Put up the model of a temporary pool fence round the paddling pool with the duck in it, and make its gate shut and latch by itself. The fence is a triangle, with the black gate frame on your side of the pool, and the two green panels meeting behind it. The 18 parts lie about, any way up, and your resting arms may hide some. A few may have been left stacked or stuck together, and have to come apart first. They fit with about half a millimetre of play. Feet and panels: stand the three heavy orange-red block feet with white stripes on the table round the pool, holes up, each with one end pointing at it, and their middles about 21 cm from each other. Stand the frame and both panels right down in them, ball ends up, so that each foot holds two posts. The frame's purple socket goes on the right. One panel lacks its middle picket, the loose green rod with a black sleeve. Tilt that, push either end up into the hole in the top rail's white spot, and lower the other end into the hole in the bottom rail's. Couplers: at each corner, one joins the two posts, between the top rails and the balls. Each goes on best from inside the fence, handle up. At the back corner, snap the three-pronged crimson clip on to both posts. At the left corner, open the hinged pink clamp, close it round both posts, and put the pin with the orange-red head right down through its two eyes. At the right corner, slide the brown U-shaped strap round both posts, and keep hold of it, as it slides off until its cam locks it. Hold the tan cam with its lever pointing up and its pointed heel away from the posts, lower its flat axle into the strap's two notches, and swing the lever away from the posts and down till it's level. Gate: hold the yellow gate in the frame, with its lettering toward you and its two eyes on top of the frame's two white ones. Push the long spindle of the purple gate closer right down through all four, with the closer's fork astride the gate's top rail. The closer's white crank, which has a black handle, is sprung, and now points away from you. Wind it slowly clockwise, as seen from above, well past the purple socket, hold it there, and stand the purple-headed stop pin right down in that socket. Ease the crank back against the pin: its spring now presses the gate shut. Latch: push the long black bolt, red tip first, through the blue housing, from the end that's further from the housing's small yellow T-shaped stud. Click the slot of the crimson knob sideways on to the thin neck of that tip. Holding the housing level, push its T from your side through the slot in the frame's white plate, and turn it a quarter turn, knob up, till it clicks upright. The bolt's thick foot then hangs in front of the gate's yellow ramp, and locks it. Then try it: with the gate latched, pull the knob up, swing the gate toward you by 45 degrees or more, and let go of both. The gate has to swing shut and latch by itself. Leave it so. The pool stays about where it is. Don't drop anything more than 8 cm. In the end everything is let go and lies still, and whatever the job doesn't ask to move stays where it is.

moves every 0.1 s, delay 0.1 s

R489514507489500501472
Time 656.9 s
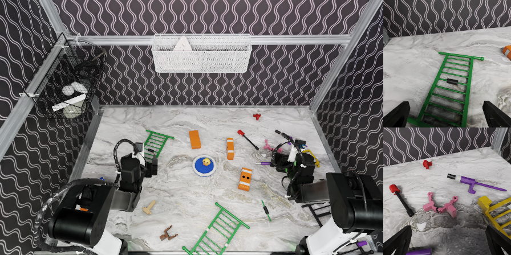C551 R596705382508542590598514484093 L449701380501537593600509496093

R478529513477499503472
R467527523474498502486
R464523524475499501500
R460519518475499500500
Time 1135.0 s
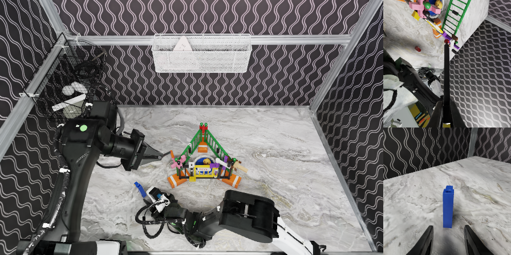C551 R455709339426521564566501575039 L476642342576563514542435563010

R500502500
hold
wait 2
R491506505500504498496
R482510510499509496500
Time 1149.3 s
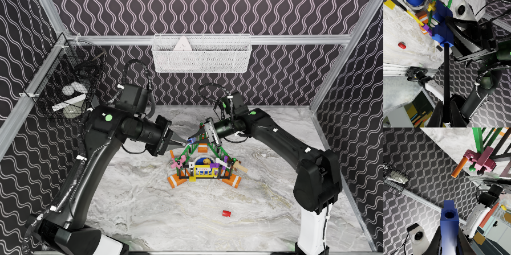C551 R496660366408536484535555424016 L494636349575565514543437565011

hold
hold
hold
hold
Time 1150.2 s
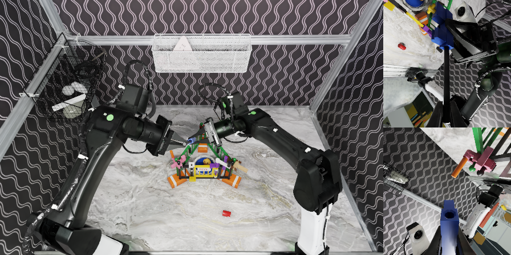C551 R496660366408536484535555424016 L494637349575565513543437565011

L501504506
L501505507
L502506508
L502506508
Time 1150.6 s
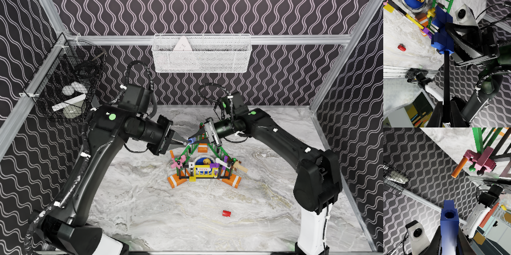C551 R496660366408536484535555424016 L495639351575565513543437565011

L502506509
L502507510
L503508511
L503509512
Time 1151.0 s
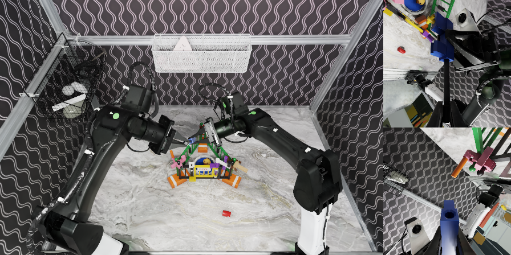C551 R496660366408536484535555424016 L495641353575565513543437565011

L503510512
L503511513
R498500498 L503513514
R498500498 L503514514
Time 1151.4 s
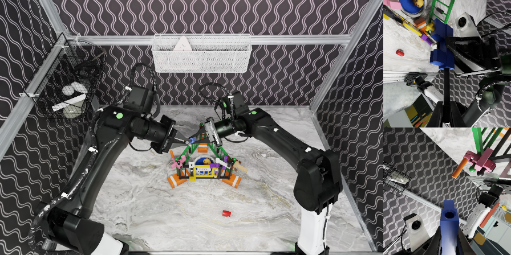C551 R497660367408536485535555424016 L496644356575564513543437565011

R498500498 L503514514
R498500498 L502511511
R498500498 L502510510
R499500498 L502510509
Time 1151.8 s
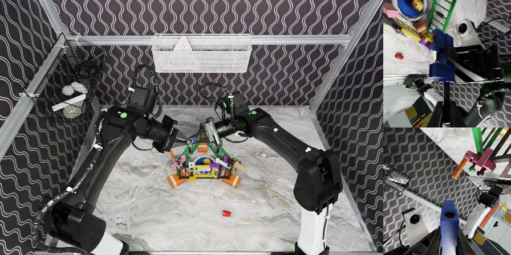C551 R497660367408536485535555424016 L497647358575564513543437565011

R499500498 L502510509
R499500498 L501509508
L501509508
L502508506
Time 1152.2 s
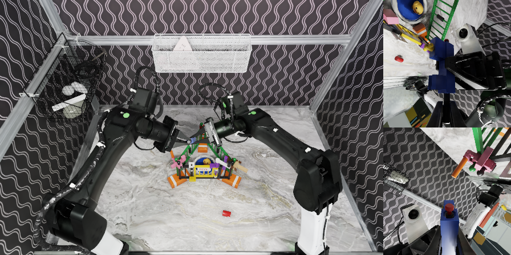C551 R496660366408536484535555424016 L497649360575565513543437565011

L502505505
L501503504
L501502503
L501502502
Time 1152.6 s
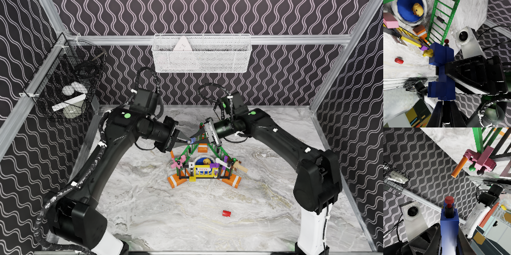C551 R496660366408536484535555424016 L497650361575565513543437565011

L501502502
L501502502
L501502502
L501501502
L501501502
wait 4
L500500501500500501514
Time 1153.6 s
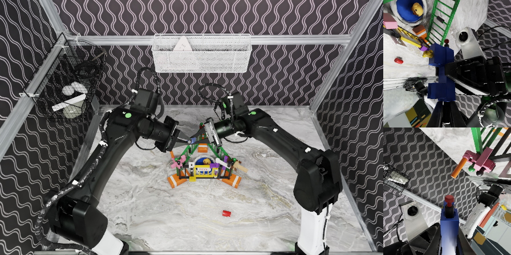C551 R496660366408536484535555424016 L497651361575564513543437565011

L500500500499500501510
L499500500499499501505
L499498498
L499497498
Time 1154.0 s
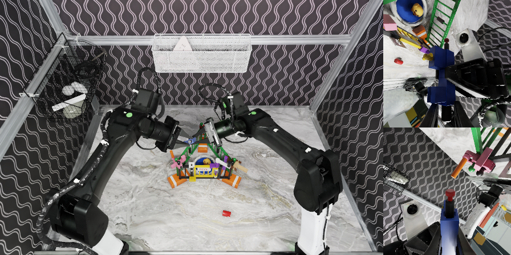C551 R497660366408537484535555424016 L498651362575565513543437565022

L499497498
L499498498
L499498498
L499499498
L499499498
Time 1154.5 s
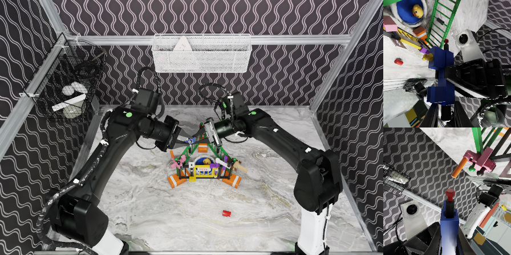C551 R496660366408536484535555424016 L497651362575565514543437565022

L499499498
L499499498
L500499498
L500499498
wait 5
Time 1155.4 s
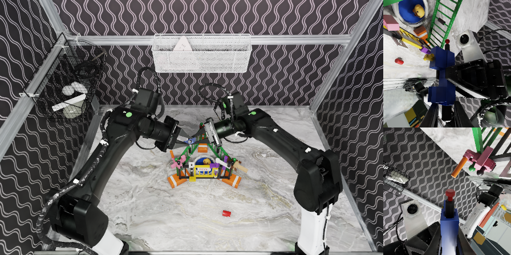C551 R496660366408536484535555424016 L497651362574565513543438566022

L488493485496503501500
L477487470491504502500
L472473478497503500500
R500502503 L473463490504500497500
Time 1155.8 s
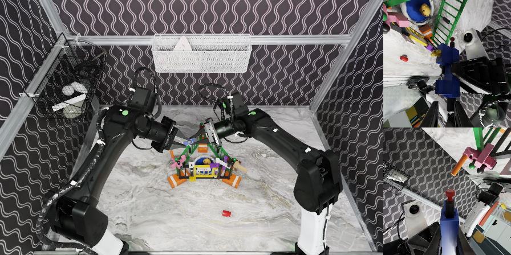C551 R496659365408535483535555424016 L493649359573568511544441568022

R501502503 L485471495505501496500
R501502503 L495484495503503497500
R501502503 L501495494500504497500
R501502503 L502499496499503497500
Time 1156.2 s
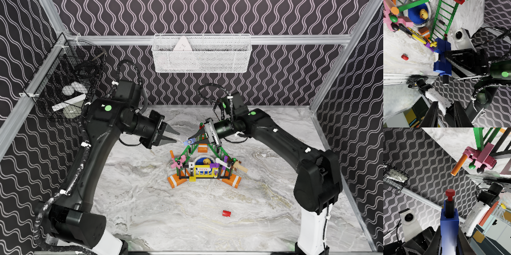C551 R496659365408535483535555424016 L487641358573567516543438566022

R501501503 L502498498499503497500
R500501503 L502498498499503497500
R500501502 L502498499500502497500
R500501502
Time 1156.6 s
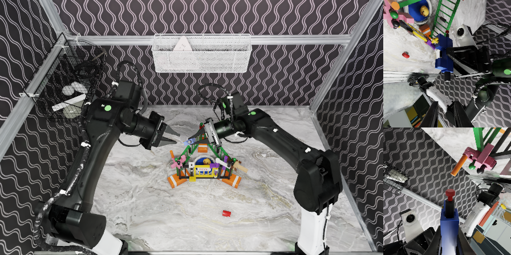C551 R496659366408536483535555425016 L488640357574566514543438565022

hold
L500501502
L500501502
L500502502
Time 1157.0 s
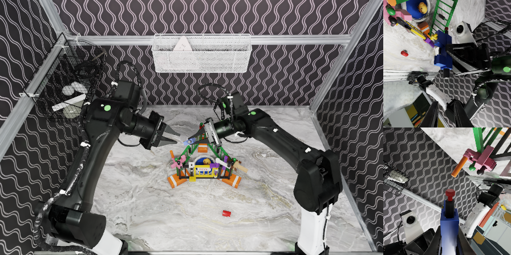C551 R496660366408536484535555425016 L488640357575565513543437565022

L500502502
L500502501
L500502501
L500502500
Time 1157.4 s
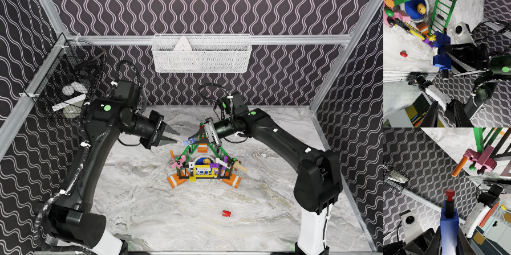C551 R496659366408536484535556425016 L488640357575564514542436565022

hold
hold
hold
hold
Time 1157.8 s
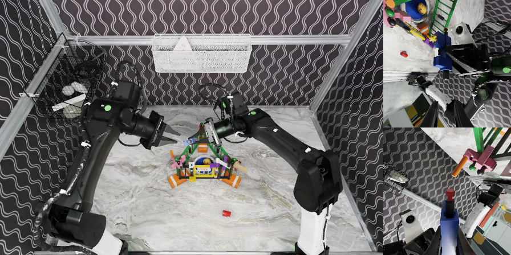C551 R496659366408536484535555425016 L488640357575564513543437565022

hold
L509505496514514506518
L518510493529528512518
L527514485537538514509
L534517479539543514500
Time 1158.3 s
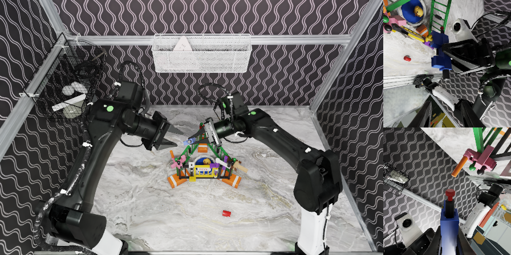C551 R496659366408536484535555424016 L491641355574566512553431549039

L533518476539544513500
L531516476540545511500
L529514474540545509500
L528513473540546508500
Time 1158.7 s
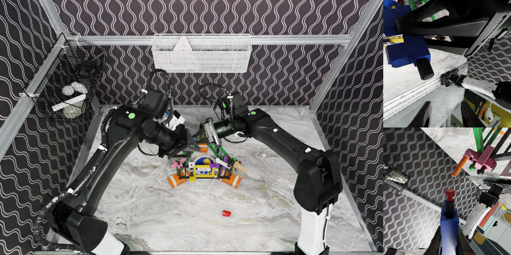C551 R496659366408536484535555424016 L504647344570572500571431488039

L527513471540546507500
L526512471540547505500
L525513473541547504500
L525513476542547503500
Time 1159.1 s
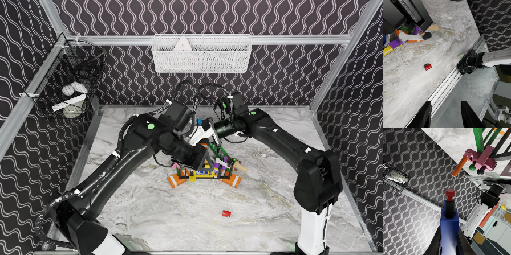C551 R496659366408536484535555424016 L513652333565576493559444441039

L526520483543546504500
L527527489544545505500
L527548499539542510500
L527565506535539514500
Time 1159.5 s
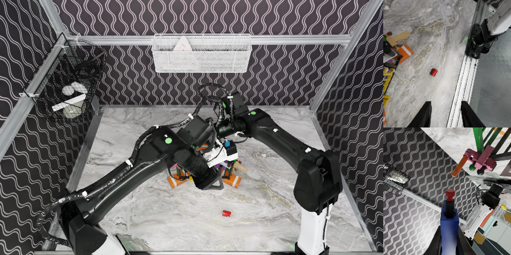C551 R496659366408536484535555424016 L521661323558581493517479404039

L522581515529534517500
L517586518526531518500
L513581514520526515500
L514577508515522512500
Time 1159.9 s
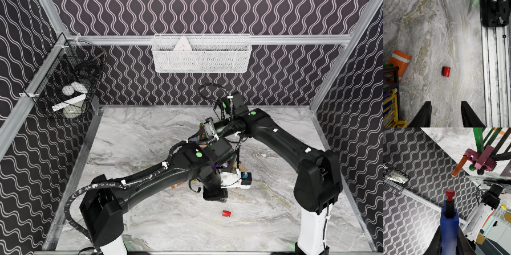C551 R496659366408536484535555424016 L526689325538592495487499401039

L507567498508516511500
L500558492503511511500
L498534494502506507500
L500516498502504503500
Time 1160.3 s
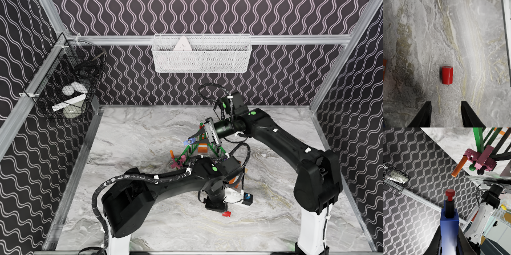C551 R496659366408536484535555424016 L525709323526596493475499403039

L502505500503503501500
L502503500502502501500
L500503499
L499503498
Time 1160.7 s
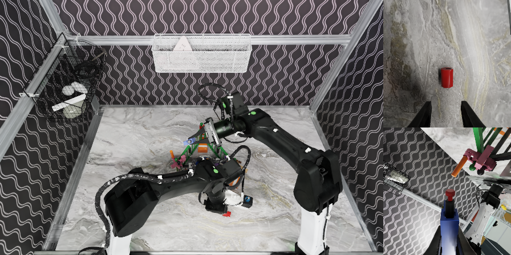C551 R496659366408536484535555424016 L526709323527596494474501404039

L499503498
L499503498
L499502499
hold
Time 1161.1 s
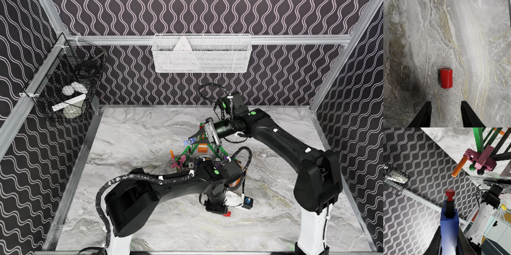C551 R496659366408536484535555424016 L526710323526596494473502404039

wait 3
L507509501501499498500
L514518503502498496500
L514524502502498497500
L511525501501498498500
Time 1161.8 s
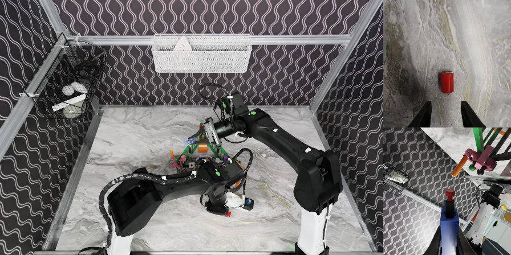C551 R496659366408536484535555424016 L527713323526596495472502404039

L506521499500498499500
L503519498499498500500
L501513498
L501508499
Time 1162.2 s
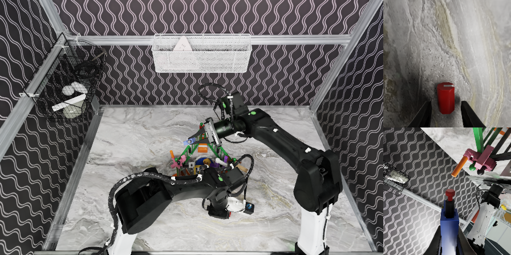C551 R496659366408536484535555424016 L528720322525597494472501404039

L501503500
hold
hold
hold
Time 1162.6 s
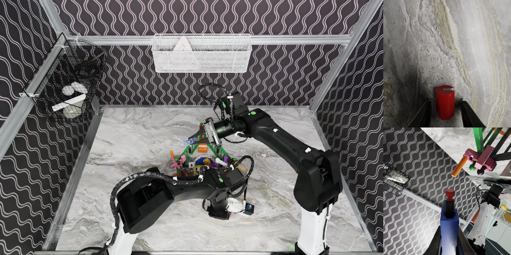C551 R496659366408536484535555424016 L528721322525597494472502404039

hold
hold
hold
L500500500500500500470
